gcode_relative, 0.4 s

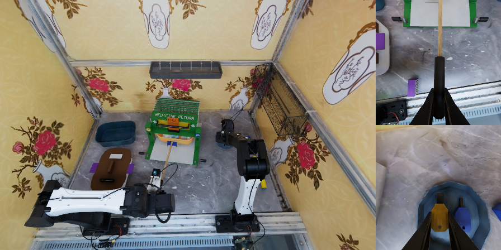R 479 -308 36, 59 -7 -80, -14 -99 -1, 29. L 99 59 150, 50 -9 -86, -16 -99 0, 18. Camera -130 -64 895, 64 -2 -77, -2 -100 1

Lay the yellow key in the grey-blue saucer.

T1 G91 G1 X-0.3 Y-0.4 Z-1.4 A0.0 B0.3 C0.2 S40.1
T2 G91 G1 X0.0 Y0.0 Z0.0 A0.0 B0.0 C0.0 S0.0
